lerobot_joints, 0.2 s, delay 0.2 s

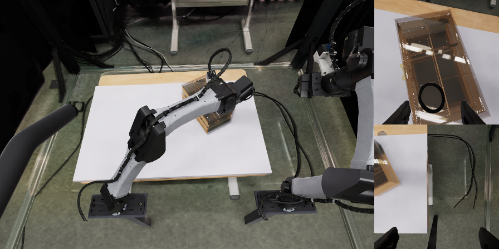R joints -12 77 99 -84 -7 -11, 275 -349 318, 47 2 -88, 1 -100 -2, 93. L joints -57 130 123 -66 -37 -66, 357 -58 163, 63 12 -77, 23 -97 4, 62. Camera -148 36 842, 51 1 -86, -2 -100 -2
{"right_j1.pos": -12.4, "right_j2.pos": 77.2, "right_j3.pos": 98.6, "right_j4.pos": -84.2, "right_j5.pos": -7.1, "right_j6.pos": -10.7, "right_grip.pos": 100, "left_j1.pos": -57.1, "left_j2.pos": 129.9, "left_j3.pos": 123.3, "left_j4.pos": -65.9, "left_j5.pos": -36.6, "left_j6.pos": -65.7, "left_grip.pos": 66}

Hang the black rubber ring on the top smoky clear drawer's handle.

{"right_j1.pos": -12.4, "right_j2.pos": 77.2, "right_j3.pos": 98.6, "right_j4.pos": -84.2, "right_j5.pos": -7.1, "right_j6.pos": -10.7, "right_grip.pos": 100, "left_j1.pos": -57.8, "left_j2.pos": 139.6, "left_j3.pos": 139.7, "left_j4.pos": -80.2, "left_j5.pos": -40.3, "left_j6.pos": -72.7, "left_grip.pos": 66}
